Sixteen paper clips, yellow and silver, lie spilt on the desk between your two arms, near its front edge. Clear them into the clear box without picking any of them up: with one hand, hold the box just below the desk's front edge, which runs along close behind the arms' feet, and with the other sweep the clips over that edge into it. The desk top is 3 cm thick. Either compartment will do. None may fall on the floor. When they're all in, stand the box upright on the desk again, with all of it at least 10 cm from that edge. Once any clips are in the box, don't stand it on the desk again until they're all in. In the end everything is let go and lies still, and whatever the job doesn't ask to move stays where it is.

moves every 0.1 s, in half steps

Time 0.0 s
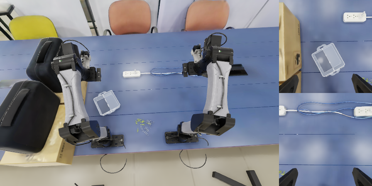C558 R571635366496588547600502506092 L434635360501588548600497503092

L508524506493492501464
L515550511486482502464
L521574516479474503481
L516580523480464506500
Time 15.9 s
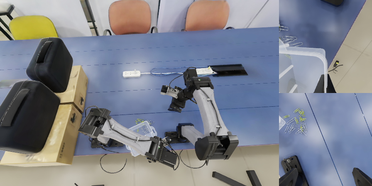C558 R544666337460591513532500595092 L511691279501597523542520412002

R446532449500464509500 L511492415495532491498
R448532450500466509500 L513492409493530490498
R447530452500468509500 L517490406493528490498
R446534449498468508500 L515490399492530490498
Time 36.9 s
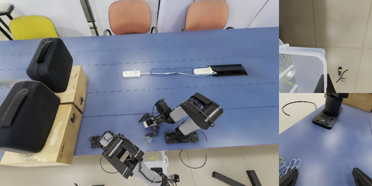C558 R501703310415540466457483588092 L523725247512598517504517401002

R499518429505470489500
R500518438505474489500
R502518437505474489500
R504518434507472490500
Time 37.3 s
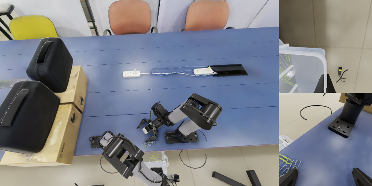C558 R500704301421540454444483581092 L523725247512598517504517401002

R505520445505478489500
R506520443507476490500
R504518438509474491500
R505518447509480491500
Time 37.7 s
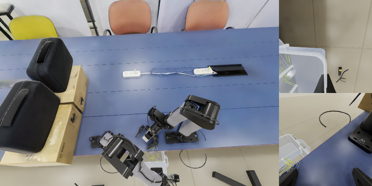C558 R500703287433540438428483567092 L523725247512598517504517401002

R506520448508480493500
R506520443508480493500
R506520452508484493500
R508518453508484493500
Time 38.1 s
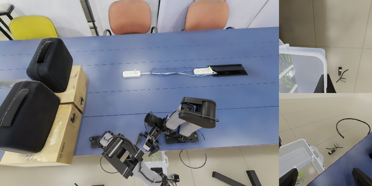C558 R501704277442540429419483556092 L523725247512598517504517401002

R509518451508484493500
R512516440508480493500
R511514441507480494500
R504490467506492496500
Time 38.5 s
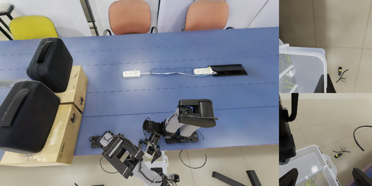C558 R504704267454541421411485544092 L523725247512598517504517401002

R496464485
R493426525505508498500
R499404555507510494500
R514424575508520477500
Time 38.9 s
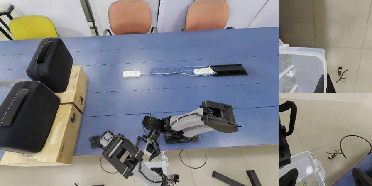C558 R499690272446540426416476548092 L523725247512598517504517401002

R546460572507524461500
R563500535502514457500
R563512531502516457500
R553508538508522459500
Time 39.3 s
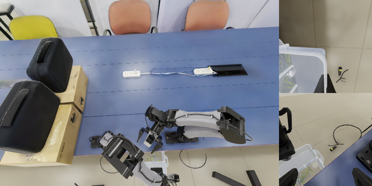C558 R504687281444549433420489558092 L523725247512598517504517401002

R542498557515532463500
R540494562519536464500
R542500561518536462500
R547504561517538459500
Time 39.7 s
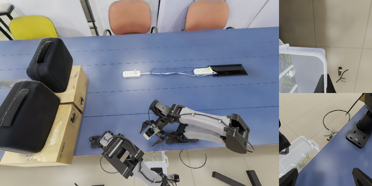C558 R508685291439560448432495573092 L523725247512598517504517401002

R546504563517538459500
R546500563517538459500
R545498565517540459500
R546498563515540458500
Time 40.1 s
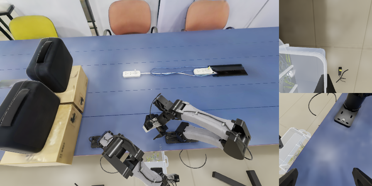C558 R512684301441572464448499585092 L523725247512598517504517401002

R540500543511530466500
R537500539511528467500
R536500536510526469500
R534496542511528472500
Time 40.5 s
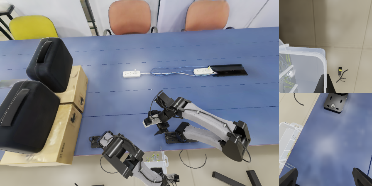C558 R515684308445580475460501592092 L523725247512598517504517401002

R529496533508522477500
R529496529507518479500
R527496523507516479500
R524494524507516481500
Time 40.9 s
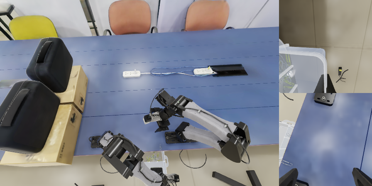C558 R517684311448583482467500594092 L523725247512598517504517401002

R524494524507516481500
R524496524507516481500
R524494524507514481500
R522494519508512484500
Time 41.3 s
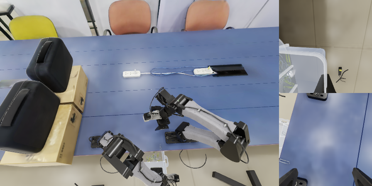C558 R518684314451586486474500596092 L523725247512598517504517401002

R520494514506510487500
R518496508505506489500
R517496506503504488500
R515496505502504490500
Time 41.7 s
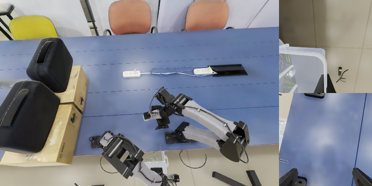C558 R519684315452587488475500597092 L523725247512598517504517401002

R515494505504504491500
R515492505504504491500
R515494505504504491500
R515494505504502491500
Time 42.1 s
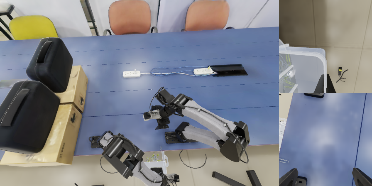C558 R519684315453587488476500597092 L523725247513598517504517401002

R514494504504502491500
R514494504504502491500
R514492504504502491500
R514492504503502493500
R514492504503502493500
R507496490500490500500 L511500501
R503498475497480507500 L523500502
R496502461493468515500 L535500501
R492508446489458519500 L540500505
R491512439486454522500 L540500509
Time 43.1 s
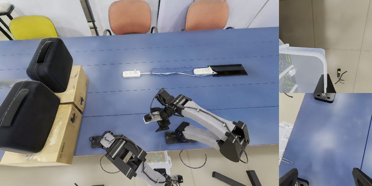C558 R518685311449583479465502593092 L528725246514598516505516401002

R487508437488450525500 L534500511
R482506439489450528500 L533500511
R479504440490450531500 L530500512
R479502440489450533500 L517500510
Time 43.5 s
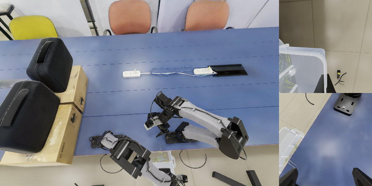C558 R515687303446575462445504584092 L534725246514598516505515401002

R479502440489450534500 L507500510
R479502440489450534500 L498500508
R479502440489450534500 L498500508
R481500441489450534500 L501500507
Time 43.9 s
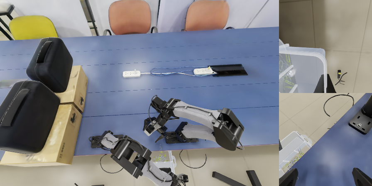C558 R511690295448565444427501569092 L535725247513598516504516401002

R483500442488452536500 L501500507
R483502442488452536500 L502500505
R483506442488454536500 L502500505
R484514444488456536500 L502500505
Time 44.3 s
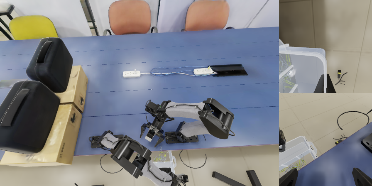C558 R508692287455553429414495550092 L534725247513598516504516401002

R486516449489460534500 L502500505
R489514462491468529500 L502500505
R494514475494478523500 L502500505
R499514484497488516500 L502500505
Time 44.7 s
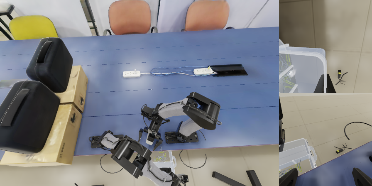C558 R506696282460546421409486538092 L535725247513598517504516401002

R501516487498492510500 L500500504
R506516487497492505500
R505516489497494503500
R508516488497494503500
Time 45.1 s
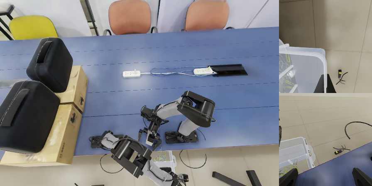C558 R505699282460545420409484537092 L535725247512598517504517401002

R510514487497494503500
R509512489497494503500
R509506489497494501500
R509502489496494500500
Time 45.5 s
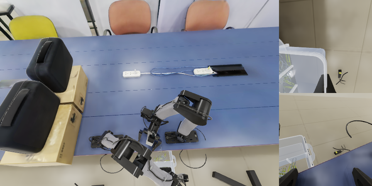C558 R505701282459544420409482537092 L535725247512598517504517401002

R510498487496496498500
R510498487496496498500
R512498488496496498500
R512498488495496497500
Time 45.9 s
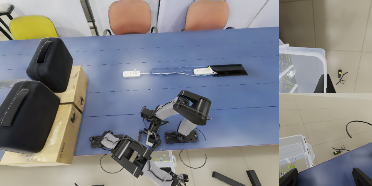C558 R505702282459544420409481536092 L535725247512598517504517401002

R512496488495496496500
R512496488495496496500
R512496488495496496500
R512496488495496496500
R512496488495496496500
R512496488495496496500
R511498490495496496500
R510498492495498496500
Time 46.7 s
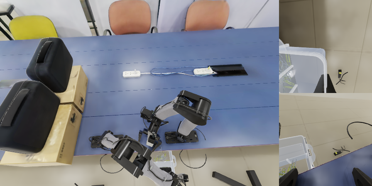C558 R505701281460544419408481535092 L535725247512598517504517401002

R510498493
R509498495
R509500495
R509500495
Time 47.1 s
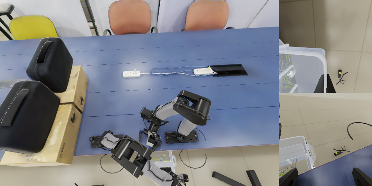C558 R505701281460543419408481535092 L535725247512598517504517401002

R507500494
R507500494
R507500494
R508500497
R508500497
R506500496
R506500496
R505500498
R505500498
R505500498
R505500498
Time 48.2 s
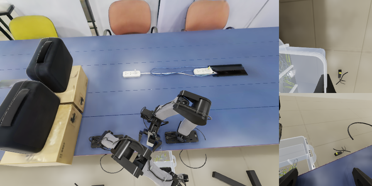C558 R505701281461543419408482535092 L535725247512598517504517401002

R505500498
R505500498
hold
hold
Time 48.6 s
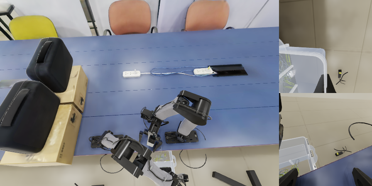C558 R506701280461543419408483535092 L535725247512598517504517401002

hold
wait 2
R502520501
R504538502503500497500
R508536493
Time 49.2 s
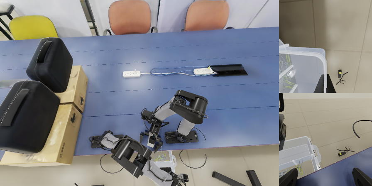C558 R507703279463543417407487535092 L535725247512598517504517401002

R505522485508500506500
R506512477511500509500
R508512468515498511500
R504512467517494512500
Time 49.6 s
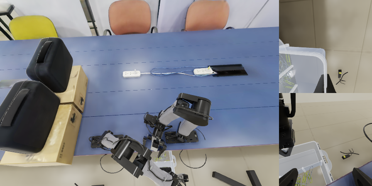C558 R512704273465540415407490534092 L535725247512598517504517401002

R502512466517492512500
R498510466515488511500
R498508466517486512500
R487486481517492512500
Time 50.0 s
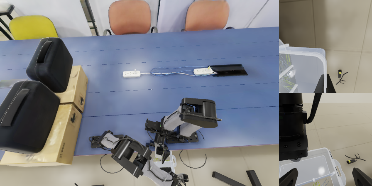C558 R518704264475540412403489523092 L535725247512598517504517401002

R479460493512500512500
R476428529511508509500
R486408555509510500500
R493418574512522488500
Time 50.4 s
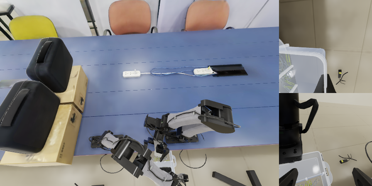C558 R513693268468541415406481527092 L535725247512598517504517401002

R515440573513526477500
R537470559514528469500
R531486556517530468500
R523492555520532472500
